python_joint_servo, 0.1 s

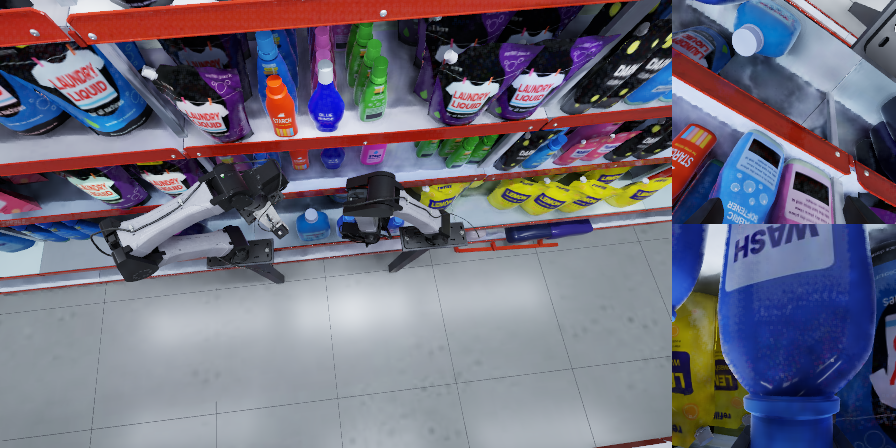R joints 78 136 32 6 50 -78, 158 -161 195, 72 -25 -64, 34 94 1, 40. L joints -64 54 55 -81 -11 85, 100 193 488, 25 -6 -97, -51 84 -18, 72. Camera -215 23 1288, 28 -2 -96, -9 -100 0
right.servo_j([1.366, 2.376, 0.557, 0.113, 0.872, -1.364])
right.gripper.move(0.040)
left.servo_j([-1.113, 0.937, 0.967, -1.419, -0.191, 1.489])
left.gripper.move(0.072)

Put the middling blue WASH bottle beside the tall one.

right.servo_j([1.416, 2.386, 0.577, 0.026, 0.852, -1.301])
right.gripper.move(0.000)
